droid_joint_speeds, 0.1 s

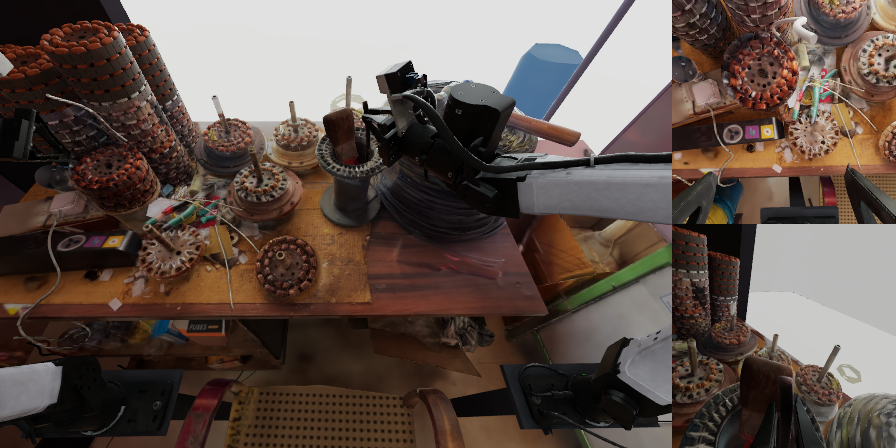R joints 42 100 66 29 3 -14, 414 -46 266, 78 62 -8, 62 -75 24, 11. L joints 11 77 99 -84 6 12, 275 440 304, 48 0 -88, -3 -100 -2, 92. Camera -26 24 549, 59 -1 -81, -1 -100 1

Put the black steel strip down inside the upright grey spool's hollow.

[-0.01, 0.05, -0.11, 0.14, -0.01, 0.04, 1.00, 0.00, 0.00, 0.00, 0.00, 0.00, 0.00, 0.00]
